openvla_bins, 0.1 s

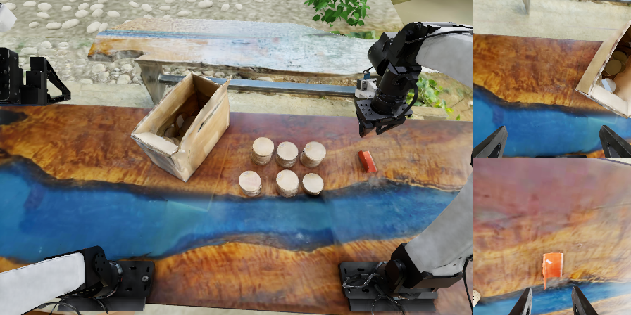R 353 -69 594, 14 55 82, 99 -14 -8, 40. L -326 -101 364, 2 1 100, 100 -1 -2, 95. Camera 580, 1 -46 -89

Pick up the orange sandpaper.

128 129 130 126 129 127 107 128 128 128 128 128 128 255
